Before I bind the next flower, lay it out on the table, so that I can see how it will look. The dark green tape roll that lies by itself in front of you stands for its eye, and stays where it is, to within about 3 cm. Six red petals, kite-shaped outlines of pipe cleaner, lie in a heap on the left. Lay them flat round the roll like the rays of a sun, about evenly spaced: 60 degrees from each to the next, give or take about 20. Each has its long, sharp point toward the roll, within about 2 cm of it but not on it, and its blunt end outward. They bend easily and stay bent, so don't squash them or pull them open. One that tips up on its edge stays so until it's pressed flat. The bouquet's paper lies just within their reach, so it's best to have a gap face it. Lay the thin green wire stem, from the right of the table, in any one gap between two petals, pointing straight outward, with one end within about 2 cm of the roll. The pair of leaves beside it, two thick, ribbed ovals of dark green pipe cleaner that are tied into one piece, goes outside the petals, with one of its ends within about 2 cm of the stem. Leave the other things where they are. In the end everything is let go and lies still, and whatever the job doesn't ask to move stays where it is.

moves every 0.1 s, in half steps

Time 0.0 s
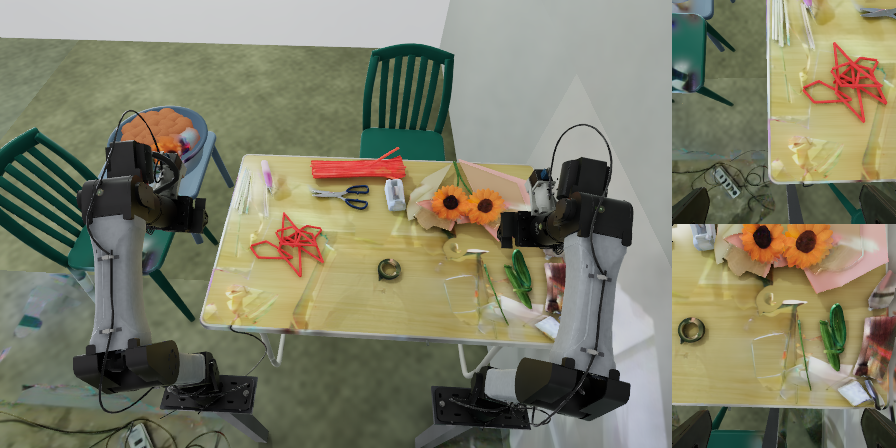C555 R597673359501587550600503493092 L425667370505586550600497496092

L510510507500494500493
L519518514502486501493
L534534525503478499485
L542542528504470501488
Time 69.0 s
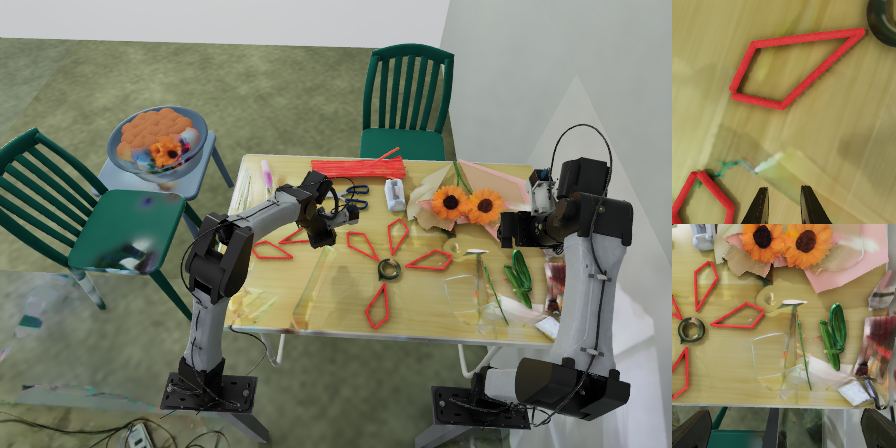C555 R597673359501587550600503493092 L497732396539591512530500405021

L420474487502518507500
L440474491503514503500
L440476491505514504500
L433478487503516505500
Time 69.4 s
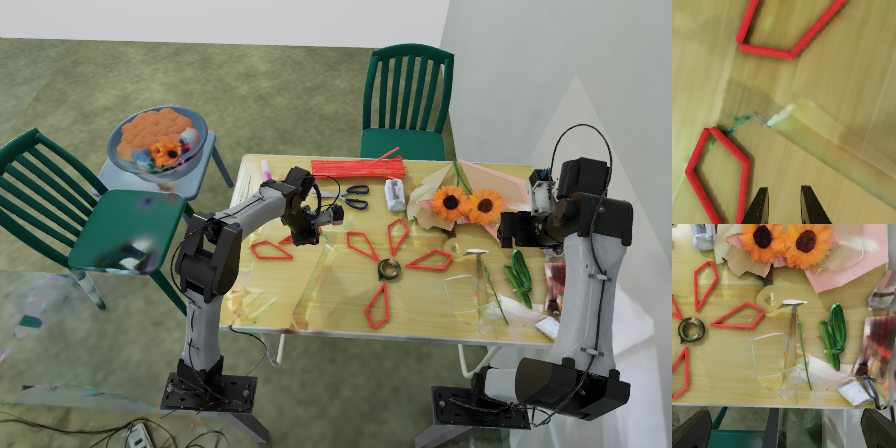C555 R597673359501587550600503493092 L485731396535593510525501403021

L416478486502518507500
L437478493505514504500
L438480491506516506500
L431484486506516508500
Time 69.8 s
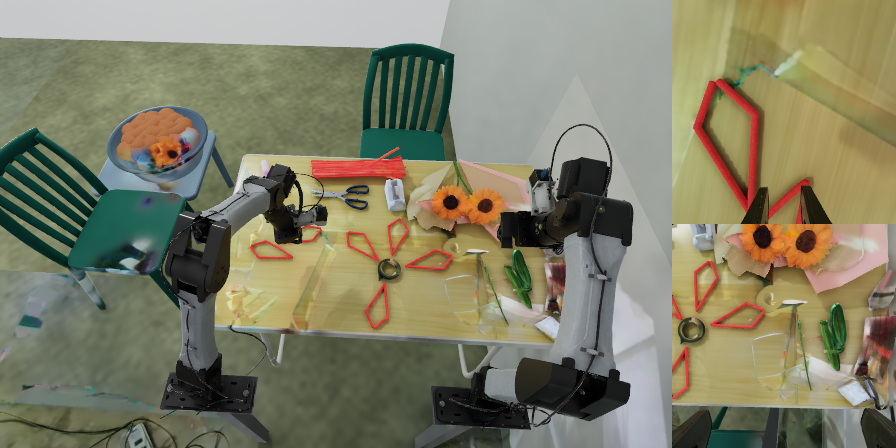C555 R597673359501587550600503493092 L474731397532594507519501402021

L421488485503518509500
L432486491506512508500
L445494489506514508500
L455500484505514510500
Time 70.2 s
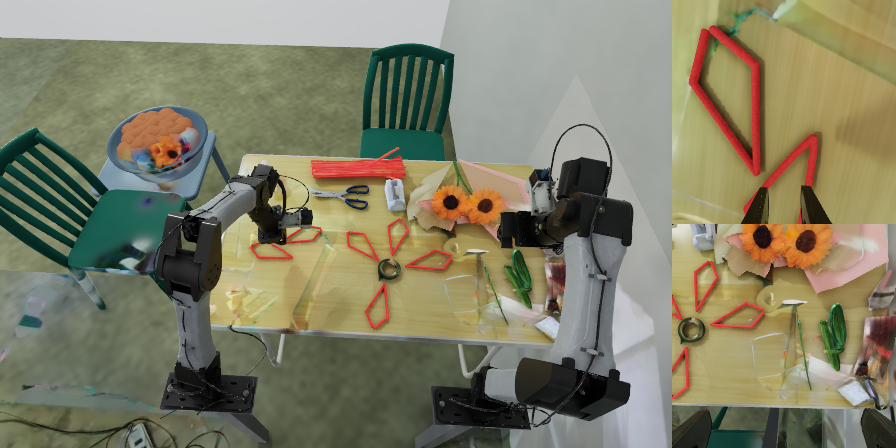C555 R597673359501587550600503493092 L463732397528596506513502401021

L457504484505514510500
L458502487506510508500
L463498490506508506500
L473492492505508506500
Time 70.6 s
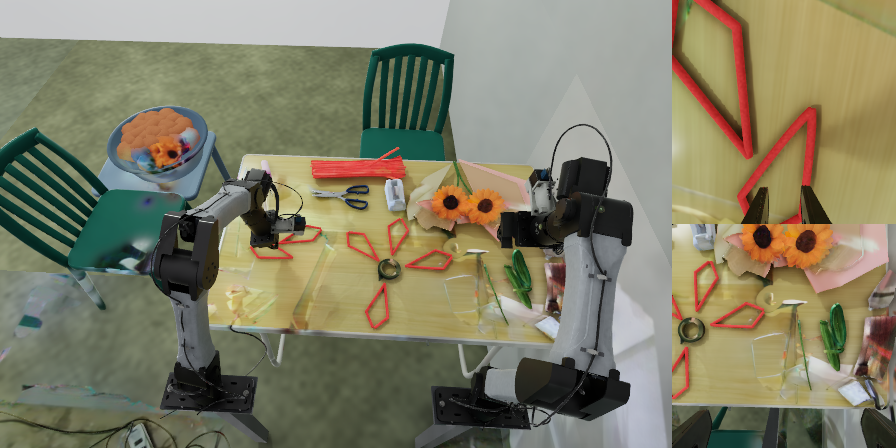C555 R597673359501587550600503493092 L458735396525597505508503400021

L482492492505506504500
L488496490505506504500
L489502488505506506500
L490504486505506506500
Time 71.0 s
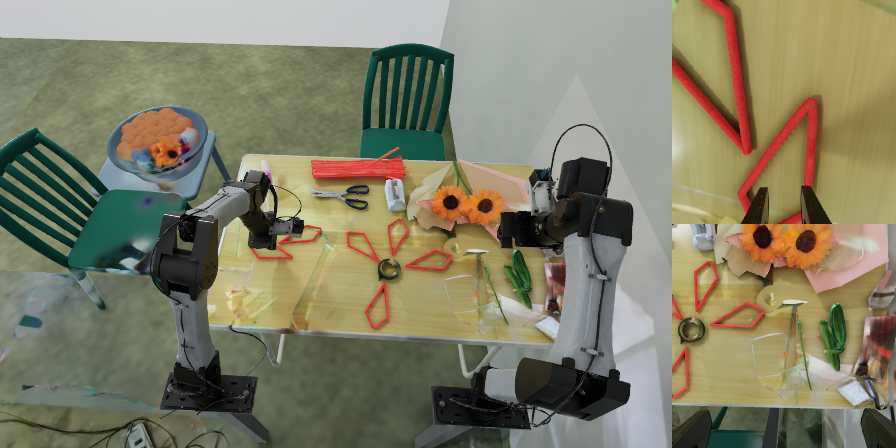C555 R597673359501587550600503493092 L456737396523597505505504400021

L489504488505506506500
L492500487503504505500
L495494490
L497492491
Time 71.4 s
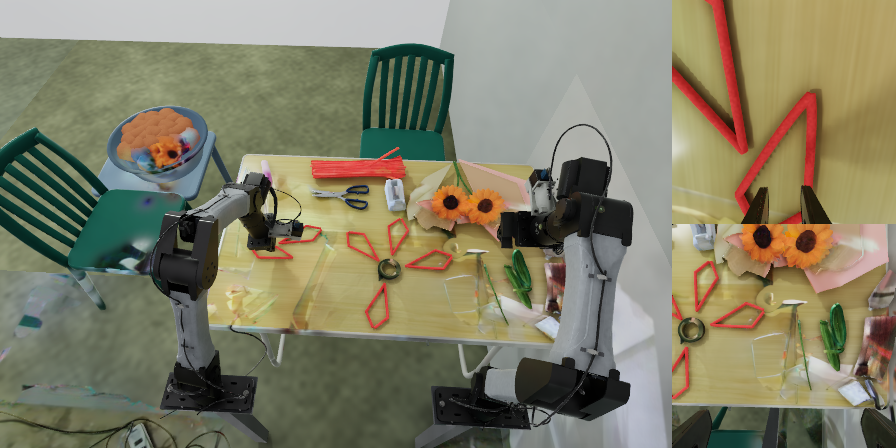C555 R597673359501587550600503493092 L455738396521598505503505400021

L497492489
L497492489
L499492489
L500490494
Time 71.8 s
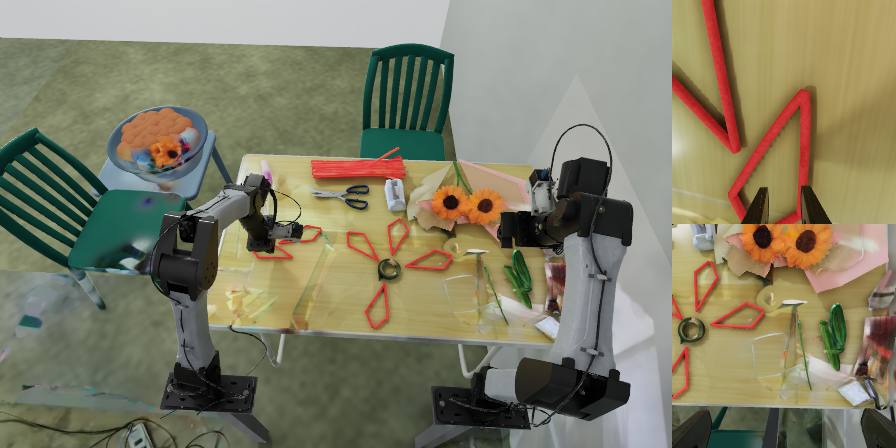C555 R597673359501587550600503493092 L455738395520598505503504400021

L501488498
L500492500
hold
hold
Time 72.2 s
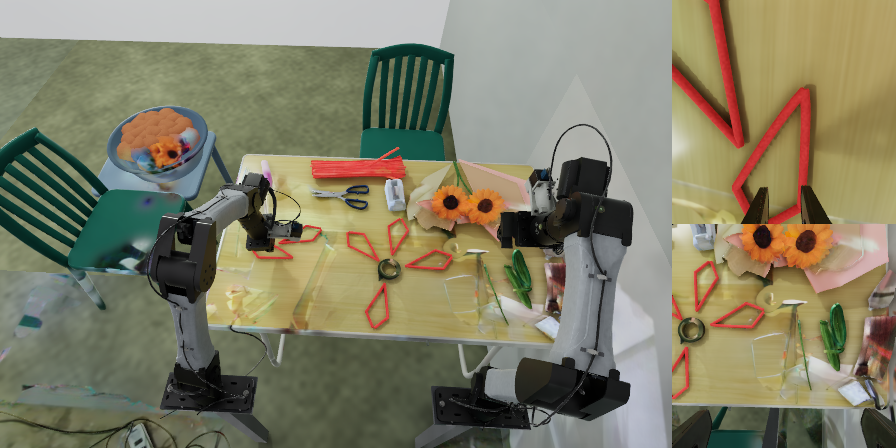C555 R597673359501587550600503493092 L455737395520598506503506400021

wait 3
L497514495496500501500
L495526490494500500500
L495534488491500501500
L496536486491500501500
L497536489489500501500
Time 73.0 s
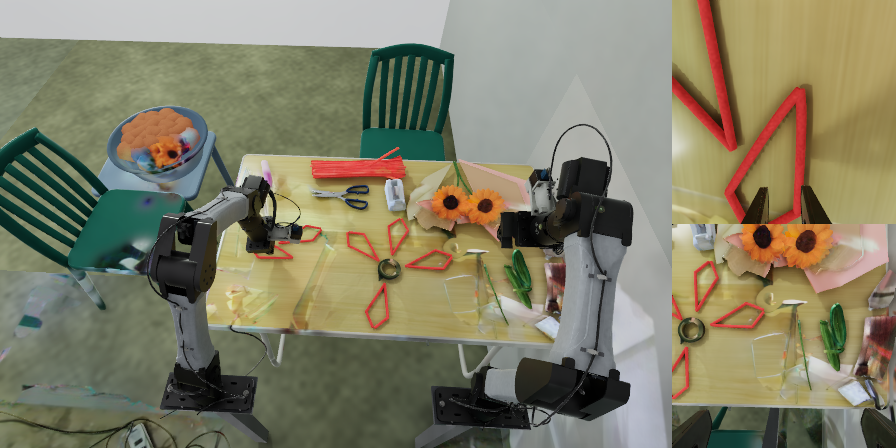C555 R597673359501587550600503493092 L454739394520598506503505400021

L496540486487500502500
L496542486487500502500
L496544486487500502500
L496544486487500502500
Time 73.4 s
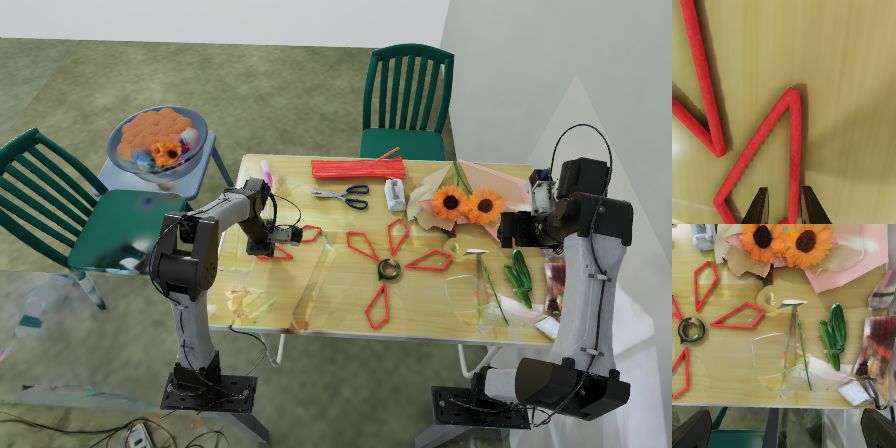C555 R597673359501587550600503493092 L454741393520598503503503400021

L497540489487500502500
L497534489489500501500
L499528491491500501500
L499524491491500501500
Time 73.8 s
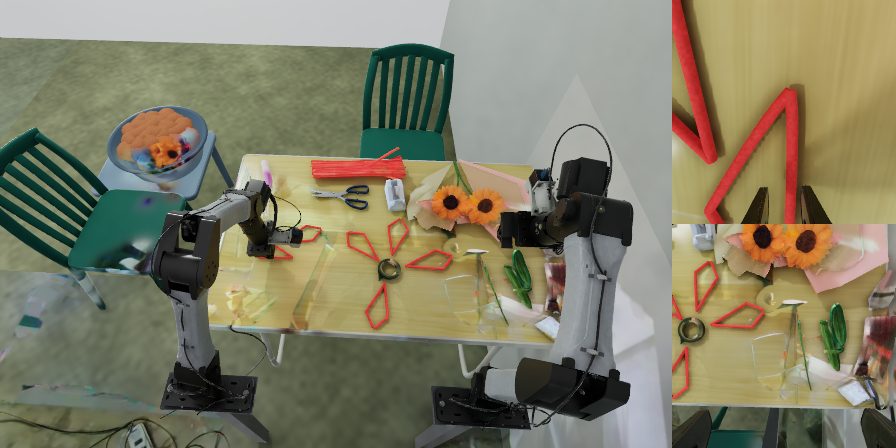C555 R597673359501587550600503493092 L454742392520598502503501400021

L498524493491500501500
L498524493491500501500
L498520493494500500500
L499508497
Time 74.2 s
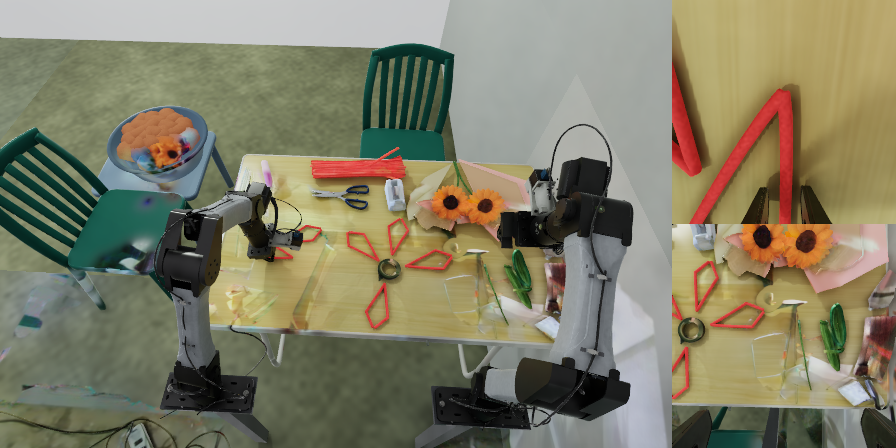C555 R597673359501587550600503493092 L454745392519598499503498400021

hold
hold
L500502500498500499479
L500502500498500499479
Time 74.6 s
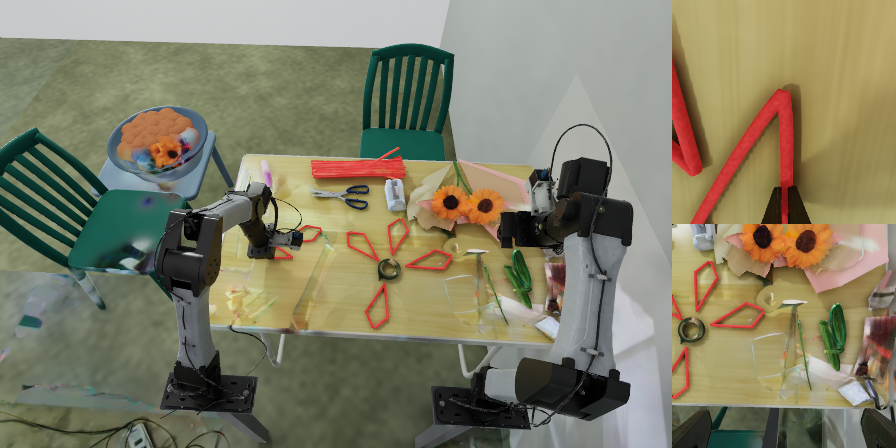C555 R597673359501587550600503493092 L454745392519598499503498400003

L500502500498500499495
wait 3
L501492504503500499499
L501482509507500498499
L502464513511500497499
L503446516516500497499
L517418518516494497499
L529392520516490497499
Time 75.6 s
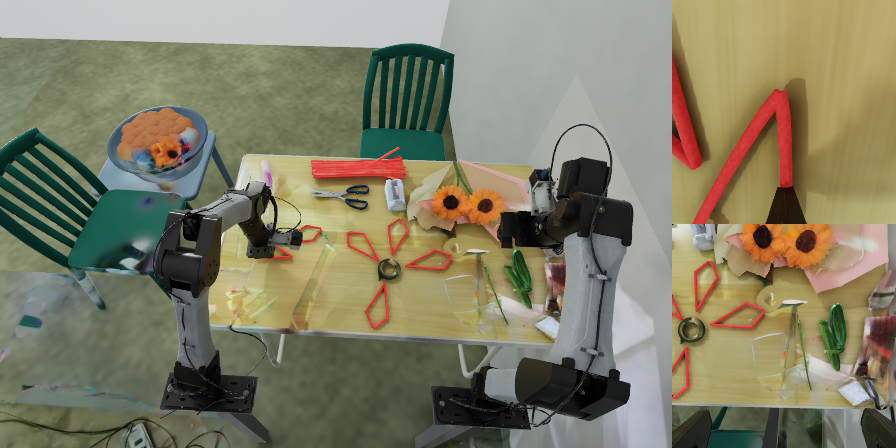C555 R597673359501587550600503493092 L454742391519598498503497400002

L556394516516484497499
L579410508516480497499
L591430491511478497499
L563446495511480497499
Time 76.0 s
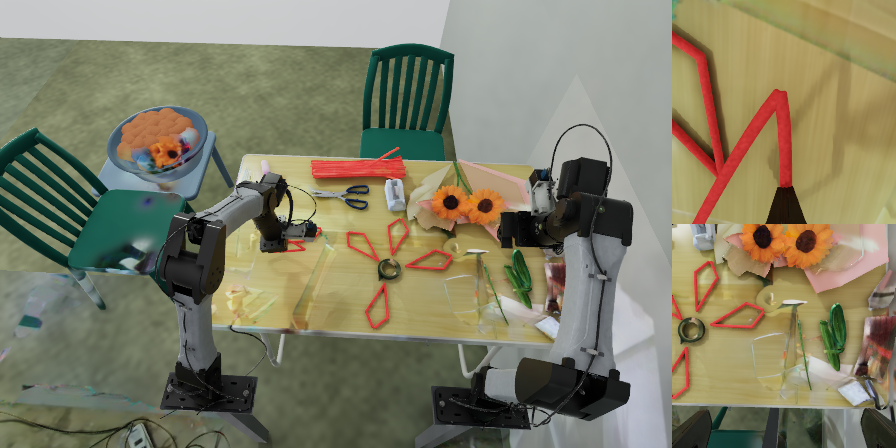C555 R597673359501587550600503493092 L465734390520598500508499400002

L559450493511478497499
L566450490511476499499
L580452486511474499499
L566452491511480497499
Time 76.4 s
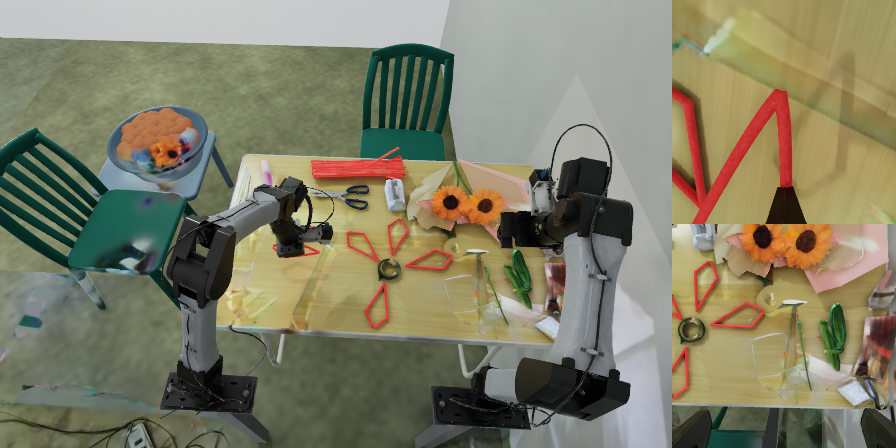C555 R597673359501587550600503493092 L476733385518598500516497401002

L563454493511478497499
L570456491511476497499
L581458488511474497499
L566462490511480497499
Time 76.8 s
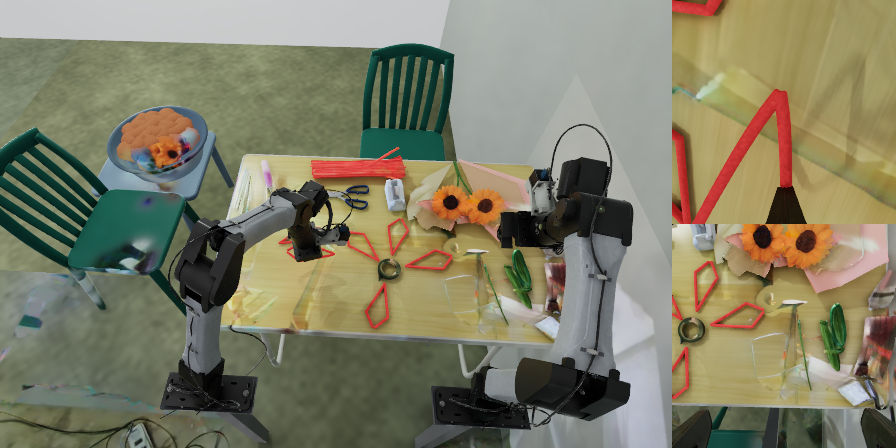C555 R597673359501587550600503493092 L487731382518598503523498403002

L564468491509478497499
L568474490507476498499
L581474488507474498499
L565482487504480499499
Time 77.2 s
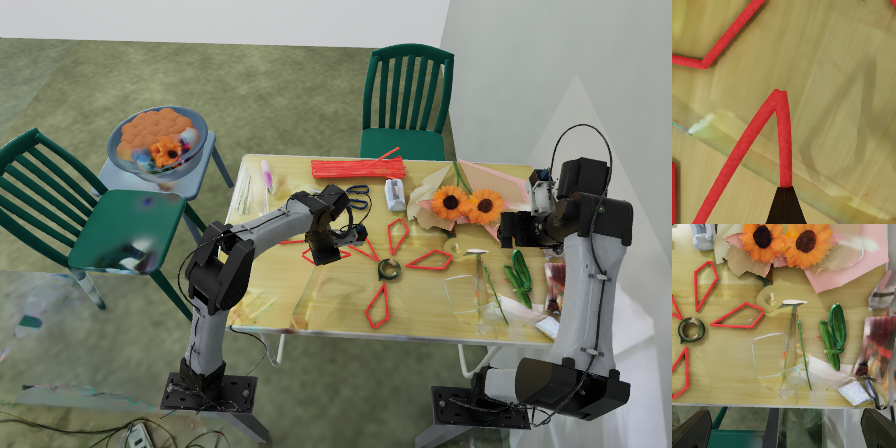C555 R597673359501587550600503493092 L498729379519598505530499405002

L560492483504478499499
L564498483504476499499
L573502483504474499499
L564498485505480497499
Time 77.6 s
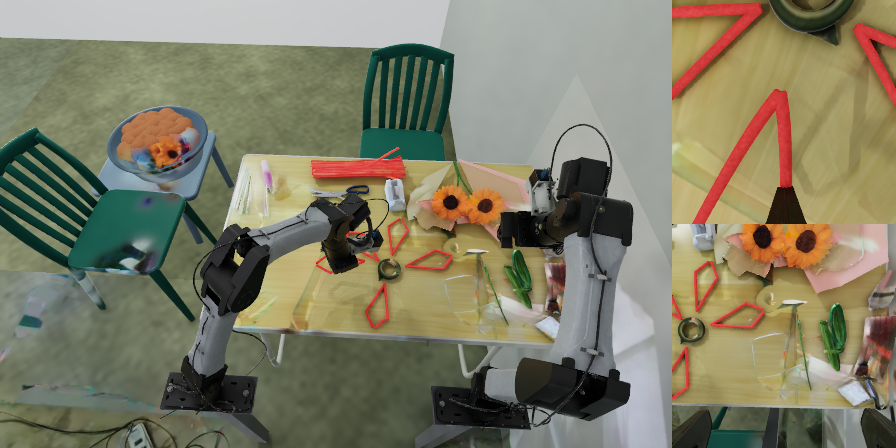C555 R597673359501587550600503493092 L508732374517598504537498407002

L545508491508480496499
L532514500508478496499
L520524498507480498499
L512532487501482503499
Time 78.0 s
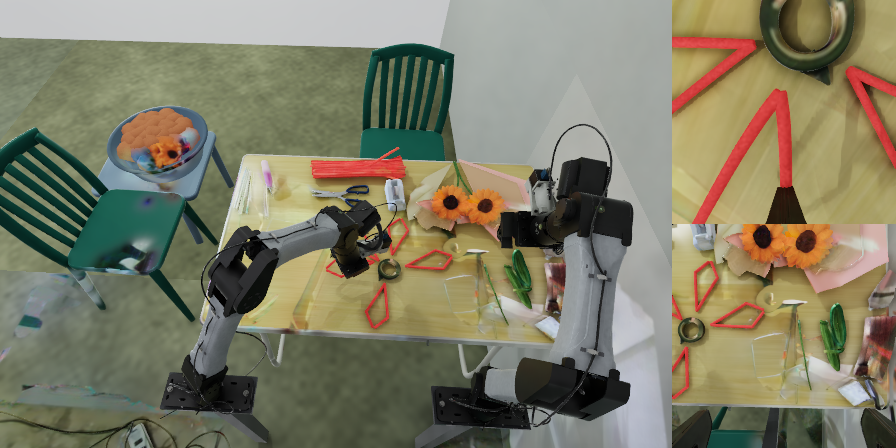C555 R597673359501587550600503493092 L514735374520598508544498410002

L507530483501486504499
L504522487501488503499
L501518490503490503499
L499516491503490503499
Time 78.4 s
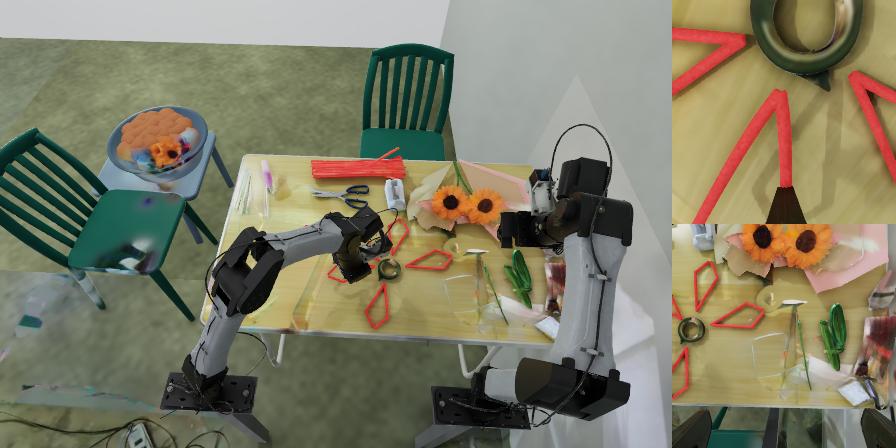C555 R597673359501587550600503493092 L515739372519598508548498412002

L496518492503490503499
L497520491501490503499
L495520490501490503499
L496514492501492503499
